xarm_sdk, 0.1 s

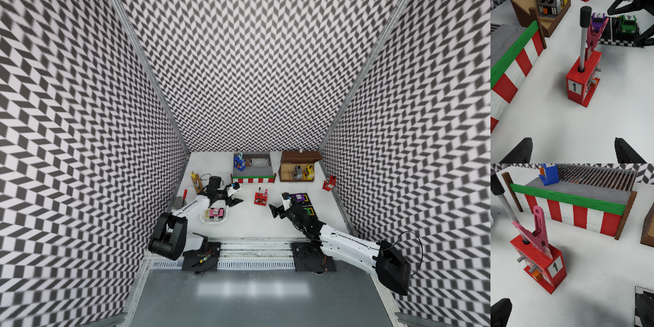R 229 -130 114, 80 42 -43, 46 -89 -3, 105. L 266 102 127, 23 -83 -50, -96 -27 0, 70. Camera -112 59 896, 63 1 -77, 0 -100 -1
right.set_servo_cartesian([229.0, -129.5, 114.4, -176.0, -64.4, 23.5])
right.set_gripper_position(844)
left.set_servo_cartesian([266.0, 102.1, 127.5, -179.6, -59.8, -74.9])
left.set_gripper_position(568)

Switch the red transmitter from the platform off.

right.set_servo_cartesian([227.8, -121.2, 107.4, -175.9, -61.7, 42.1])
right.set_gripper_position(850)
left.set_servo_cartesian([266.0, 102.0, 127.7, -179.4, -59.9, -75.1])
left.set_gripper_position(564)
